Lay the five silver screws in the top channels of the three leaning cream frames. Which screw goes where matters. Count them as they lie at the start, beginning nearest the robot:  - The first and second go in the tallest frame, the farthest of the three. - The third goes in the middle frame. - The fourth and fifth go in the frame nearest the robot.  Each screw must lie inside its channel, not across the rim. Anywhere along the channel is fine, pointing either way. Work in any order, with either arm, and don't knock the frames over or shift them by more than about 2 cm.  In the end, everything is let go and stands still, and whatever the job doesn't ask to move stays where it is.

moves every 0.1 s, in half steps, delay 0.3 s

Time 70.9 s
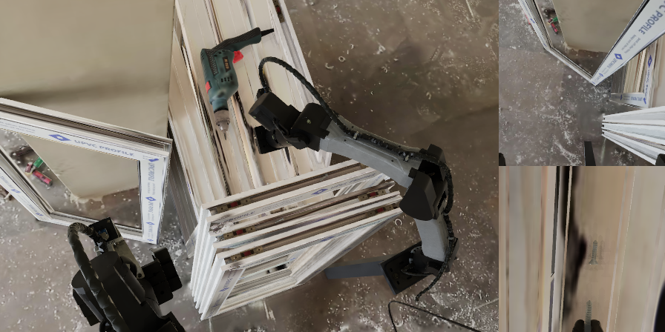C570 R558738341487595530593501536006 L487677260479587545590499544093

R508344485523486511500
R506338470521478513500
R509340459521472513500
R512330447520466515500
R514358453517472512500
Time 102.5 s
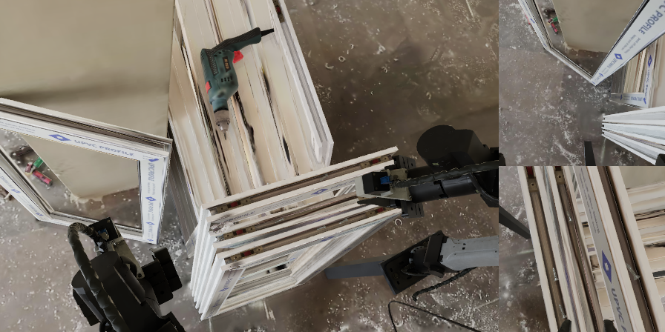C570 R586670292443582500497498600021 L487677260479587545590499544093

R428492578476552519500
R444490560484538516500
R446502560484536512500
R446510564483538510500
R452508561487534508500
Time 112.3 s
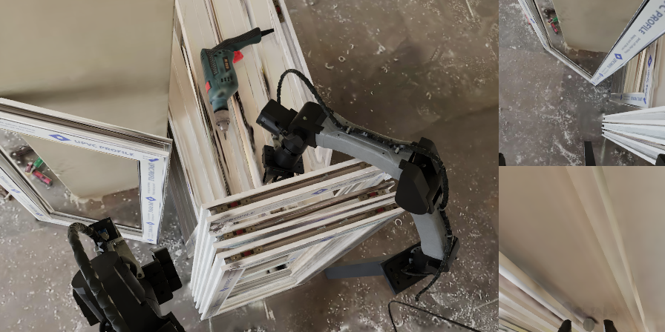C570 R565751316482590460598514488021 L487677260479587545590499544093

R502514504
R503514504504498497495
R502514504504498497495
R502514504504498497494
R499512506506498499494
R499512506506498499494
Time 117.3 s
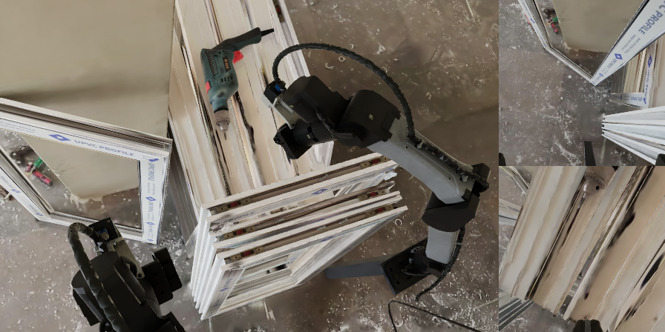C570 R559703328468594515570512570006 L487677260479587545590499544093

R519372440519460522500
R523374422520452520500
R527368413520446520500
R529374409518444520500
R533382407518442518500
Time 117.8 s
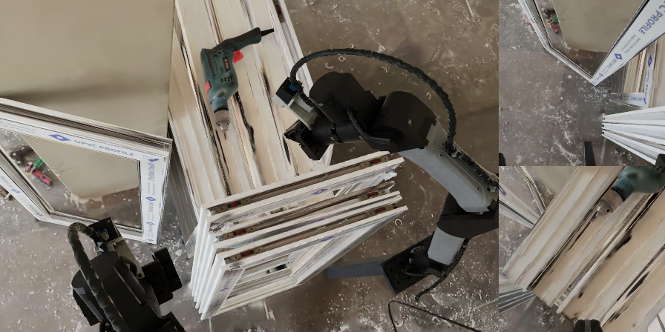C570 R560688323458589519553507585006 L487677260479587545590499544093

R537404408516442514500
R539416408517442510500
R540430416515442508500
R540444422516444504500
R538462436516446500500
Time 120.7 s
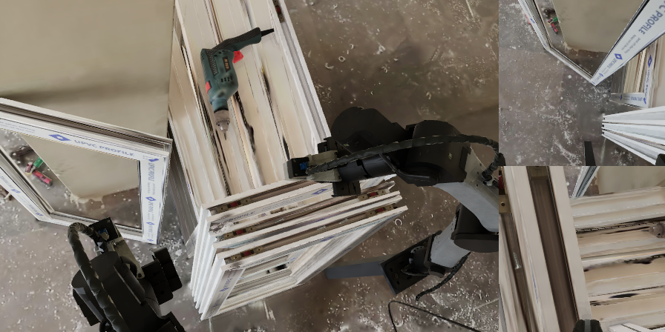C570 R565681301458591504485488598005 L487677260479587545590499544093

R510470483497498508500
R510470485497498508500
R510470485497498508500
R510470485497498508500
R510470485497498508500
R510470485497498508500
R510470485497498508500
R510472487497500508500
R509478491497500506500
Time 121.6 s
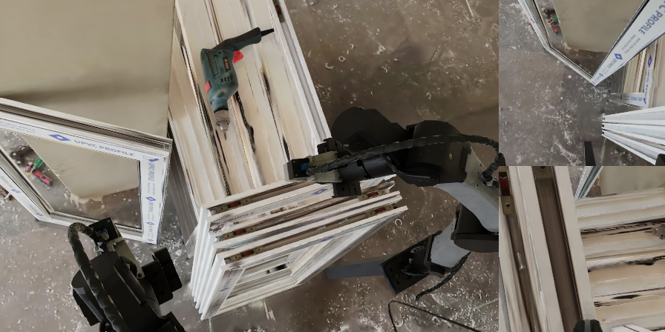C570 R565681300458591503485489598005 L487677260479587545590499544093

R509482493
R507484495
R506484497
R506484497
R506484497
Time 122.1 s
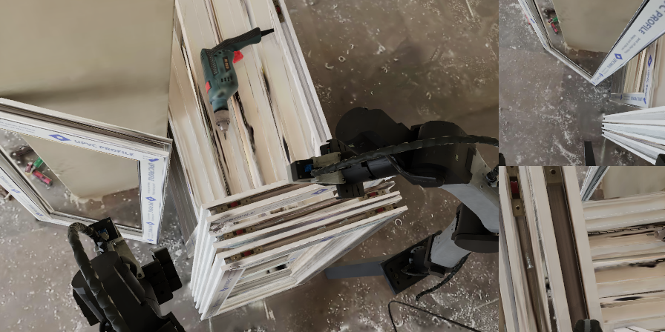C570 R565679299457590502484490598005 L487677260479587545590499544093

R506486499
R504488498
R504488498
R506486499
R506488499
R504486498
R504488498
R504488498
R504488498
R504488498
R504488498
R504498498500500500500
R502504496502500498500
R502510496502500496500
R502512498
R504514502503502494500
R502514504505502495500
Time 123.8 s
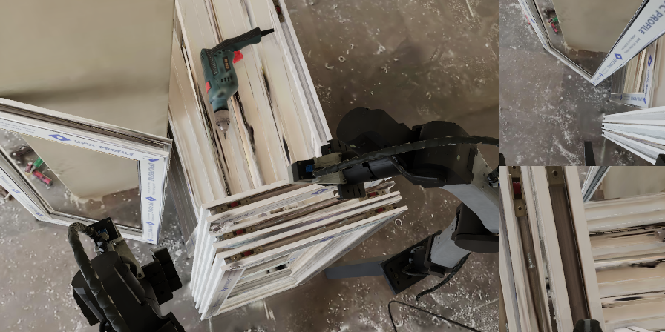C570 R565679298457590501483491598005 L487677260479587545590499544093

R501516506505502493500
R501522506505502493500
R501520508505502493500
R501520508503502492500
R499512508
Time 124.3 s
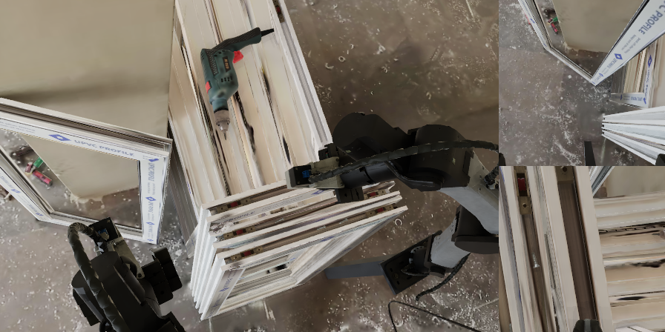C570 R565680297459591501482491598005 L487677260479587545590499544093

R499510508
R499510508
R499510508
R499510508
R499510508
R499510508
R499510508
R499510508
R499510508
R499510508
R497510506
R498510504
R498510504
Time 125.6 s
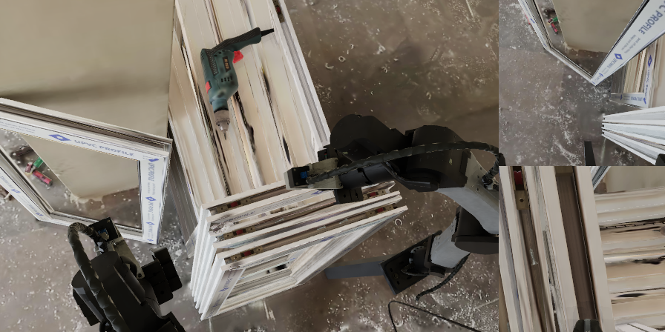C570 R566681298460592502482490598005 L487677260479587545590499544093

R495514505
R495520507
R495520507
R495518507
R493508507
R493506507
R493506507
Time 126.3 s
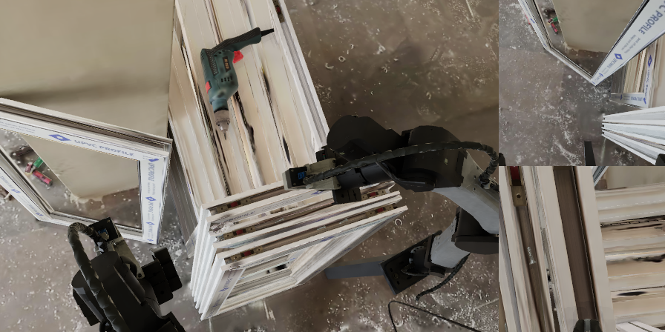C570 R566683298462593502482491598005 L487677260479587545590499544093

R495506507
R495506507
R495506507
R495506507
R495506507
R495506505
R497506506
R497506506
R497506506
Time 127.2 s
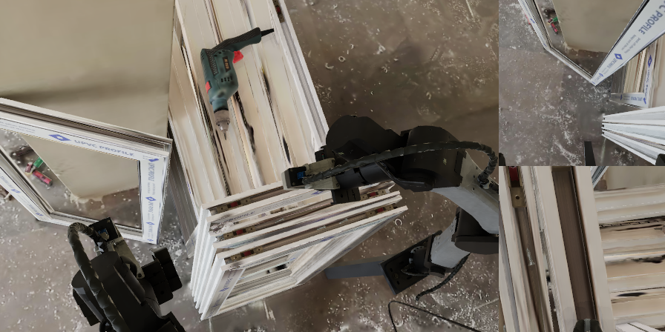C570 R566683298462592502482490598005 L487677260479587545590499544093

R497506506
R497506506502500498514
R497506506502500498510
R497506506502500498506
R498506504
R498506504
R498506504
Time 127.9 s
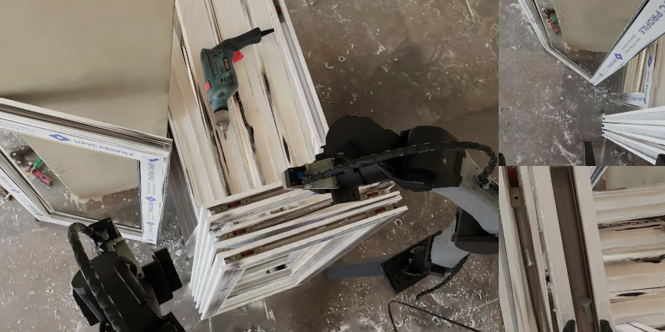C570 R566683298462592503482490598016 L487677260479587545590499544093

R498506504
R496506502
R496506502
R496506502
R496506502
R496506502
R496506502
R496504502
R498504502
R498504502
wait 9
R511480505497496510524
R525456509494490519524
R545430507492482531513
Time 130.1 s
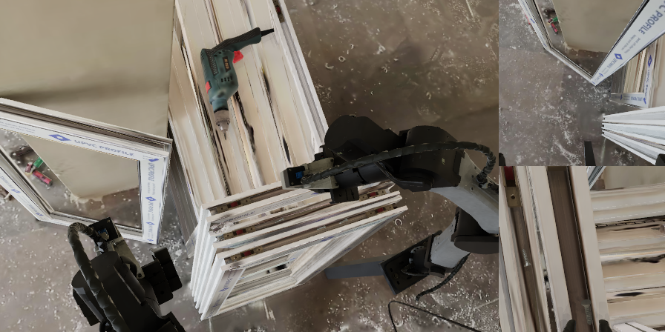C570 R565684299462592503482489598021 L487677260479587545590499544093

R564406502491476539500
R575396495495474544500
R578402491497472544500
R570426486497472538500
R570456486495474528500
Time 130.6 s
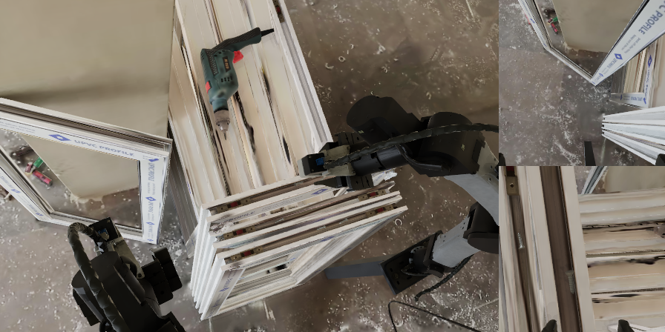C570 R573676304451587498478490597039 L487677260479587545590499544093

R570474484493478521500
R570482484494480519500
R553480478496484516500
R546482471496486514500
R542488471495488511500
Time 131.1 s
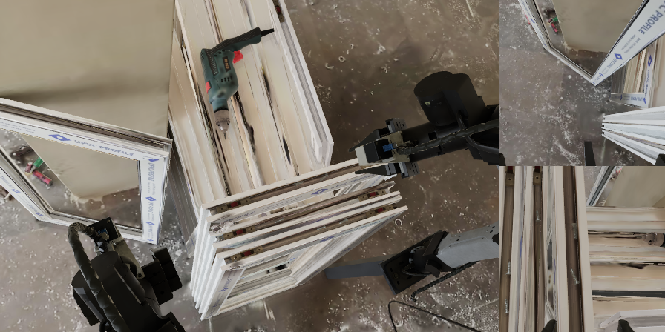C570 R588671307440580492472489595039 L487677260479587545590499544093

R544496471491490509500
R541494477491494507500
R533490474493494507500
R530490471493494507500
R528490471493494507500
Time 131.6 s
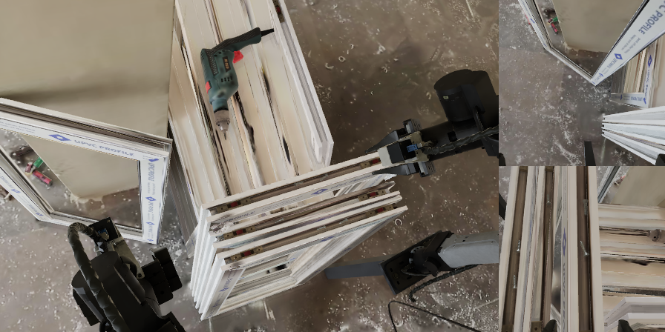C570 R595672307438578489469489594039 L487677260479587545590499544093

R529490473493496507500
R527488473493496507500
R525488473493496505500
R517486472493496505500
R513486473493496505500
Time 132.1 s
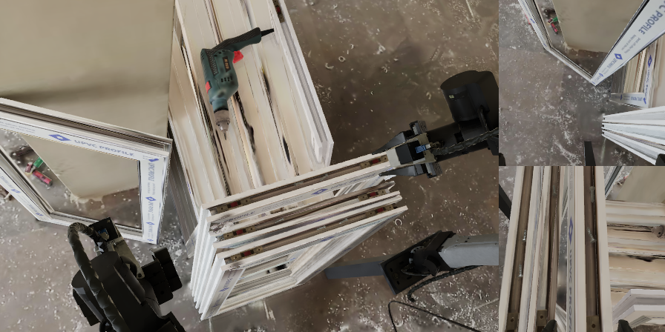C570 R599673306437577487468490594039 L487677260479587545590499544093

R511486475493496505500
R511484475495496505500
R511486475495498505500
R511486475493498505500
R511484477493498505500
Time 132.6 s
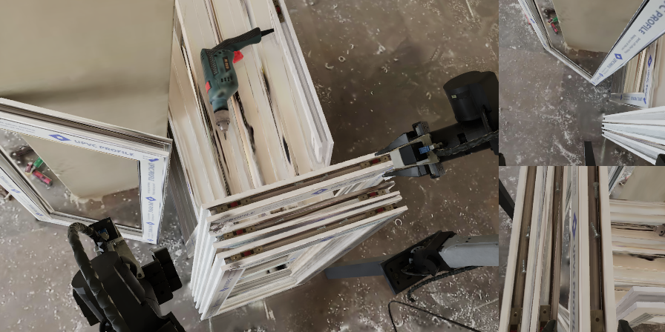C570 R600673306438577486467490594039 L487677260479587545590499544093

R511484477495498507500
R511482477495498507500
R509482477495498505500
R509482477495498505500
R509482479495498505500
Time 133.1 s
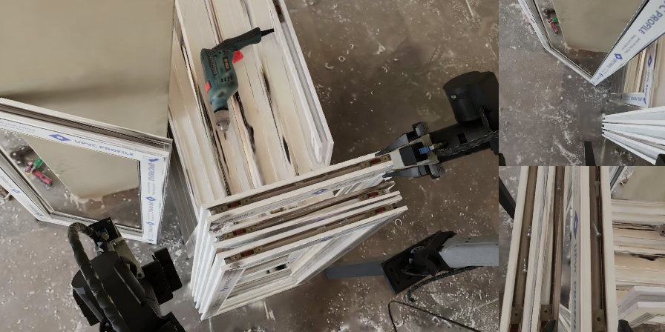C570 R600674306438577486467491594039 L487677260479587545590499544093

R509482479495498505500
R509482479495498505500
R509482479495498505500
R509482479495498505500
R509482479495498505500
R508482481497498506500
R506484485499500506500
R503488490
R500492496
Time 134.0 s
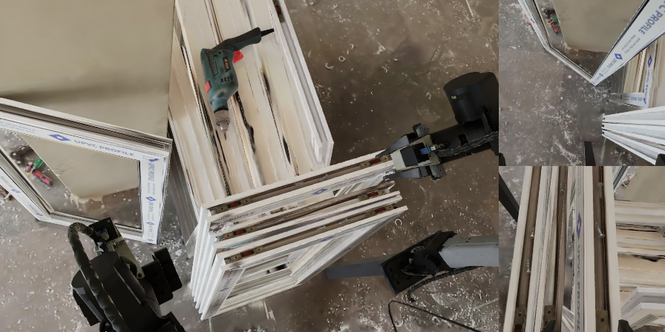C570 R601673304437576484467492594039 L487677260479587545590499544093

hold
hold
hold
hold
hold
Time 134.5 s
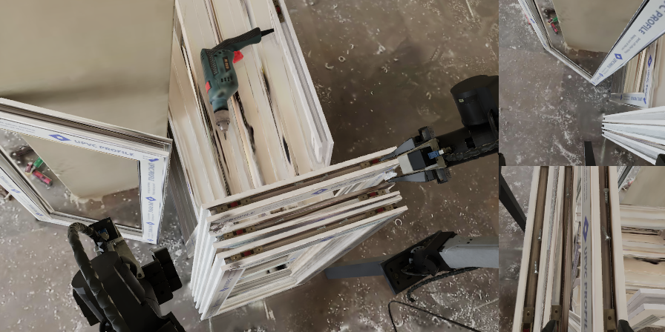C570 R601672303436575485466491594039 L487677260479587545590499544093

done
